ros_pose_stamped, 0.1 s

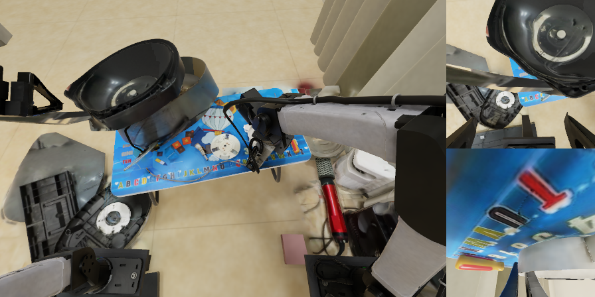R 374 -147 23, 36 -32 -87, 62 79 -3, 6. L 273 351 299, 45 -2 -89, -2 -100 1, 92. Camera 63 2 542, 47 3 -88, 3 -100 -2
right_pose: {position: {x: 0.3735, y: -0.1470, z: 0.0230}, orientation: {x: 0.313, y: 0.916, z: -0.097, w: 0.232}}
right_gripper: {position: 0.0058}
left_pose: {position: {x: 0.2734, y: 0.3512, z: 0.2995}, orientation: {x: 0.973, y: -0.006, z: 0.229, w: 0.006}}
left_gripper: {position: 0.0918}

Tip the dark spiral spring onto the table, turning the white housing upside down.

right_pose: {position: {x: 0.3755, y: -0.1409, z: 0.0574}, orientation: {x: 0.316, y: 0.914, z: -0.083, w: 0.241}}
right_gripper: {position: 0.0000}
left_pose: {position: {x: 0.2735, y: 0.3512, z: 0.2996}, orientation: {x: 0.973, y: -0.006, z: 0.229, w: 0.006}}
